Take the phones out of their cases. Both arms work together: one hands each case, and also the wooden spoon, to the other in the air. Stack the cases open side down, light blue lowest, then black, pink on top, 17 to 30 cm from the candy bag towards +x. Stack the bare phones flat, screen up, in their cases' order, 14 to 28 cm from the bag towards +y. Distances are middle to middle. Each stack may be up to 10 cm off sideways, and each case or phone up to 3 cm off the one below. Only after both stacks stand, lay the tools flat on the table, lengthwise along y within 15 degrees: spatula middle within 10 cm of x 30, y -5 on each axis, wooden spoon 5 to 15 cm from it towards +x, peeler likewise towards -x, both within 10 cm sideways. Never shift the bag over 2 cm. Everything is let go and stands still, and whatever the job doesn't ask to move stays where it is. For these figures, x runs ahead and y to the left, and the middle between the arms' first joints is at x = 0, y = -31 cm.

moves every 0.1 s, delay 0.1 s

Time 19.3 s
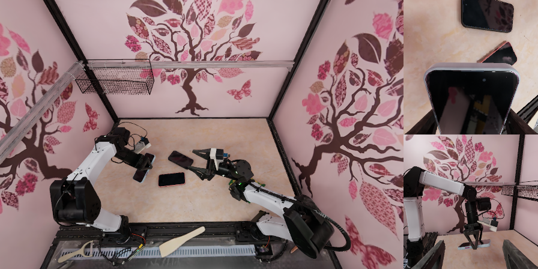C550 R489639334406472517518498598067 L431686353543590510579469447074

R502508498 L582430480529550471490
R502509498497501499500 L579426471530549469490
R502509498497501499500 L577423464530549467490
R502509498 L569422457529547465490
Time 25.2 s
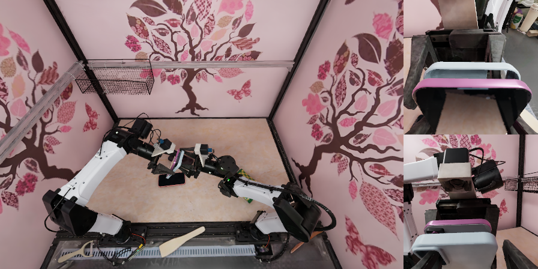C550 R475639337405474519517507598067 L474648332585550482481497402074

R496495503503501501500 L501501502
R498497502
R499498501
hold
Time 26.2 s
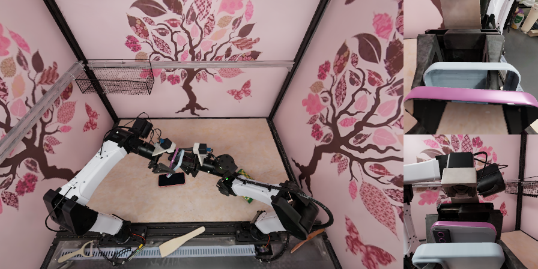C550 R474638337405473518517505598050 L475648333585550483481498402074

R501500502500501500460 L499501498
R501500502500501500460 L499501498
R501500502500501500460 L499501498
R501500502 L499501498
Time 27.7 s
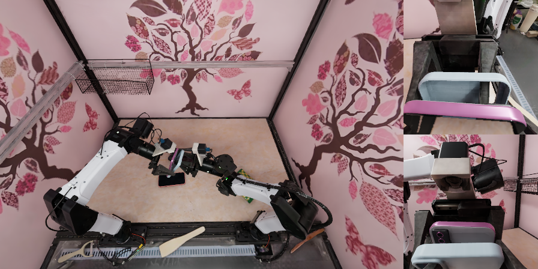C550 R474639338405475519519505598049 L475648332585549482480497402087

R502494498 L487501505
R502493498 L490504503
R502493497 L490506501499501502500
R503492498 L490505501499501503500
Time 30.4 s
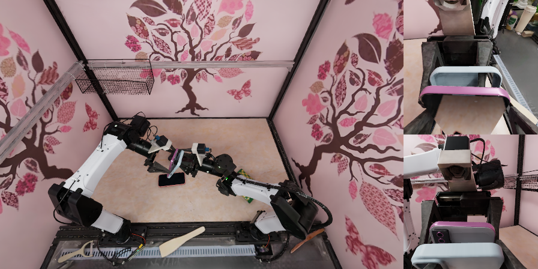C550 R473640338405477520519507598049 L471646334585548478478496403087

R503489496503499504490 L498504500
R503489496503499504490 L498504501
R503489496503499504490 L498504502
R503489496503499503490 L498504502
R503489496503499503490 L498504502501500502460
R502490496502499503490 L498503502501500502460
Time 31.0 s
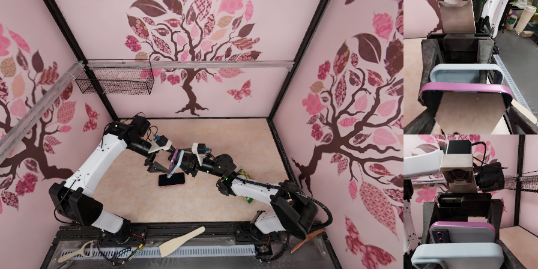C550 R473640338405476520519506598049 L471647334585548478477496403078

R503490497502499503490 L498503501500499502460
R503490497502499503490 L498503501500499502460
R503490497502499503490 L498503501500499502460
R506492496502499503490 L498503501
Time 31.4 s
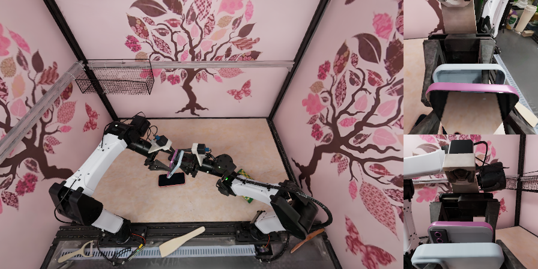C550 R473640338405476519518506598049 L471647334585548478477496403070

R511494495502499503490 L498503501
R519499496502500502490 L498503501
R528505496502500500490 L498503501
R529512511501503492490 L498504500
R522518522500505485490 L498503499
R517530532496505475490
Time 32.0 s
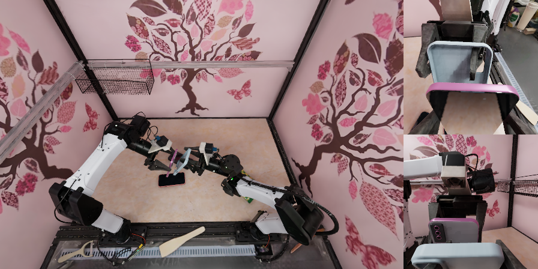C550 R481639341406475524524502597049 L471647335584551479478497403070

R515538537493504469490 L501499498
R522538532490503467490 L501498498
R528540523488501466490 L501498498
R534541511485499468490 L501498498
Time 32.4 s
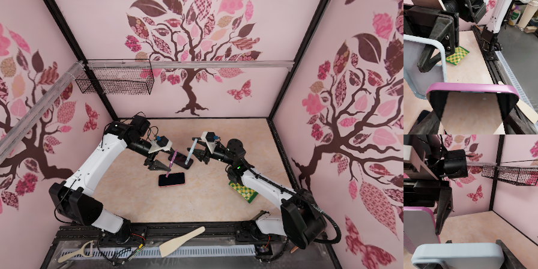C550 R488643356406497535535496593049 L470648335583552480478497402070

R538540503483497469490 L501498498
R537545509483499468490 L505505500500503502490
R535548516483501466490 L510512501501505506490
R534562532485502461490 L521533504506511517490
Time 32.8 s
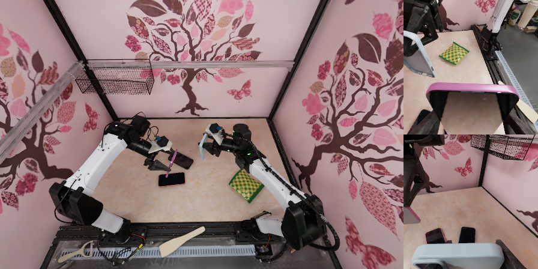C550 R500647366413525542541490591049 L470649335582553479478495403070

R537577543485504455490 L530547507511517526490
R545586542485501450490 L537560509519523534490
R552587535485498447490 L538568513525525538490
R561583522483492445490 L538569513531527539490
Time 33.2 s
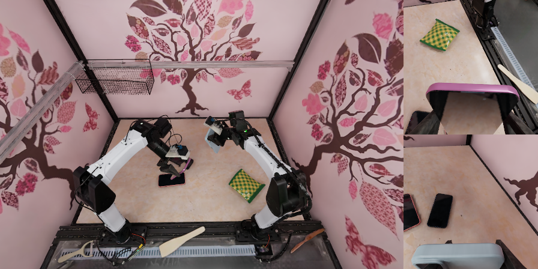C550 R510663386434561545541479589049 L481665335560574468460492408070

R566580512480487445490 L537567514535528538490
R571577498475480446490 L538562514539529535490
R576575487470476447490 L540557513541530534490
R571569475468475454490 L538551511540529529490
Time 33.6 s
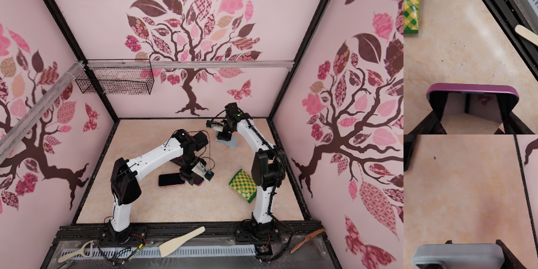C550 R527684401472590535521470593049 L496688334516597480434495425070

R564563466466475460490 L537546510539527525490
R545556462471480473490 L522541512530518517490
R529551464477486483490 L512537516523511510490
R516540466482492491490 L504527518515505504490
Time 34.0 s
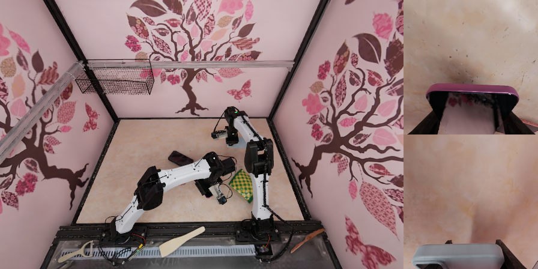C550 R543702401503599515495486599049 L507705330491599507416496446070

R510534470485495495490 L499521517511502502490
R506525473486497497490 L501512512508502501490
R505520474487498498490 L501506510506502500490
R504517472486499499490 L501501508505502501490
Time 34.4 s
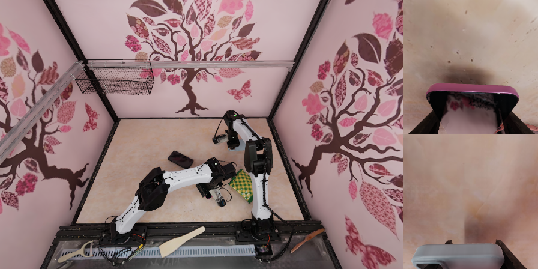C550 R545708400508599513489488599049 L507712333490598514415499447070

R504517471486499499490 L500501507505501501490
R504517470485499499490 L498500507504501502490
R504517470485499499490 L498500506504501502490
R504516469485499499490 L498500506504501502490
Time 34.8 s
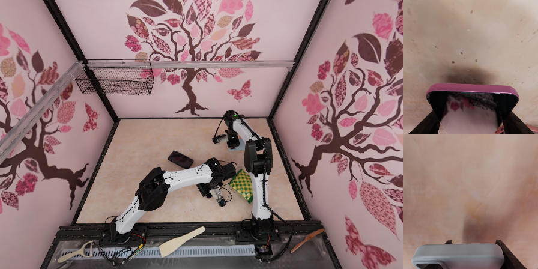C550 R545708401508599513489487599049 L508712333491598515415500448070

R504516469485499499490 L498500506504501502490
R504516469485499499490 L498500506504501502490
R504516469485499499490 L498500506504501502490
R504516469485500499490 L498500506504501502490
R503514473487500499490 L498500505503501502490
R502510477489500500490 L499501503
R502507481490500500490 L500501502
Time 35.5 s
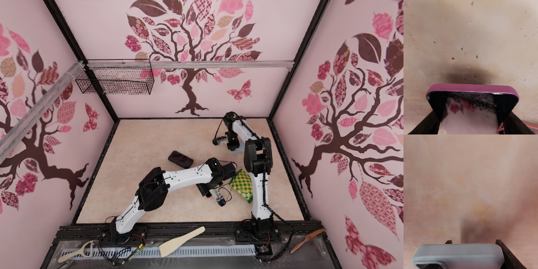C550 R546710399509599509489492599049 L508712334489598517415500448070

R502506482491500500490
R502505482491500500490
R501504483492500500490
R501504483492500500490
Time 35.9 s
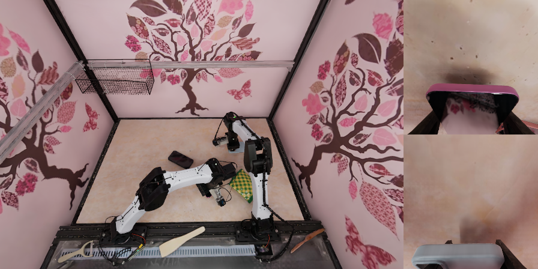C550 R546711398509599509488492599049 L507712334489598518414499448070

R501504483492500500490
R501504483492500500490
R502504483492500500490 L501498500
R501504484492500501490 L501498500
R501504487494500501490
R501503490495500501490
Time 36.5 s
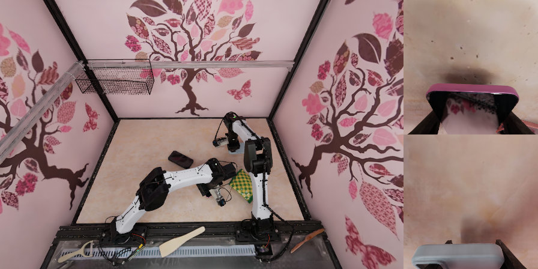C550 R546711396509599506488495599049 L507712335489598518414500448070

R501503491495500500490
R500502492496500501490
R500502493496500501490
R500501494497500501490
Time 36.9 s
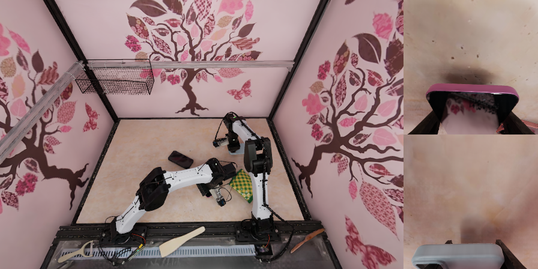C550 R547711395509599504488497599049 L508712335489598518414500448070

R500502494497500501490
R500503494496500501490 L500501500
R500505493496500501490 L500502500
R500509493496500501490 L500507499
R500513492496500501490 L500513499501499500490
R500518492496499501490 L500518499
R500520493496499501490 L498523498
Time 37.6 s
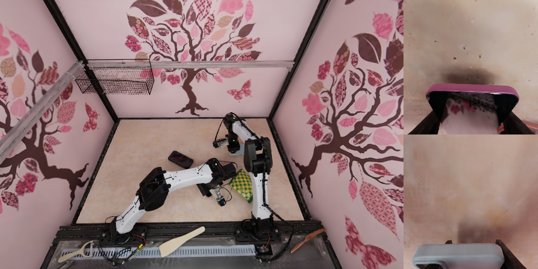C550 R547713395509600503488498599049 L508713335489598519414501448070

R499517495497499501490 L498521499
R499512496 L499518499
R499507497 L499513499
R499504497 L499509498
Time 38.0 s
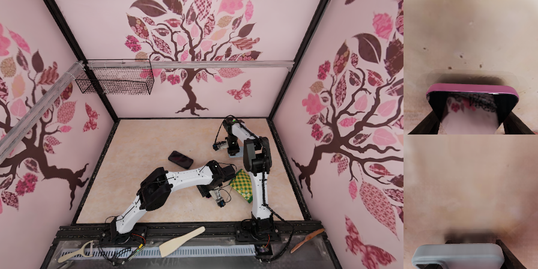C550 R547718394509600501487500599049 L508717335489598519414501448070

R499503496498500501514 L498508498501499500524
R499503495498500501512 L497507498501499500524
R499503495498500501511 L496507498500498501521
R500503495 L497506497
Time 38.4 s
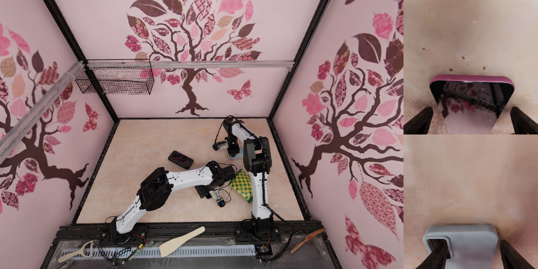C550 R547718394509600502487499599060 L508718336489597520414501448092

R499502496 L498505497
R499501495 L498505496
R499493495 L499496496
R498486496 L499487497
R494468494499503505500 L498471499499495499500
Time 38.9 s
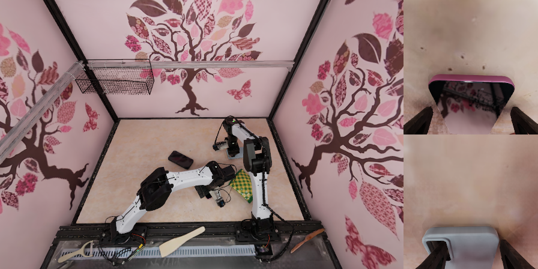C550 R547718394509600502487499599060 L508717336489597521414501448092

R490451495501505509500 L496459500499491498500
R482437491506513522500 L489465506499477496500
R476424487510520533500 L483474512499463493500
R472415482512524543500 L477484519499451492500
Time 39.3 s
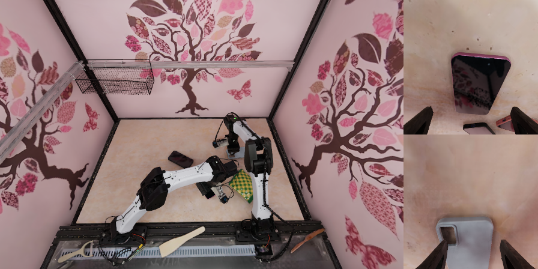C550 R544710393500600503493497600060 L509708337490597521420504440092

R467415481512524548500 L478488522499444490500
R462418478510521551500 L482489522500441488500
R460419475509518553500 L483493520500440487500
R462415469508513554500 L482496518499439488500
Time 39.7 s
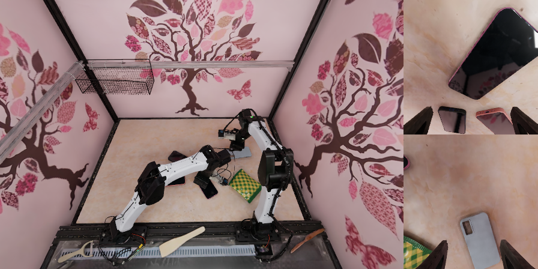C550 R539687385462591518519488597060 L501705347487598518460511409092

R465410465509509554500 L482497519500439488500
R469409459509504552505 L483496519500438489500
R471412454508500550505 L483496519500438489500
R476428460506496541500 L482497519500438490500
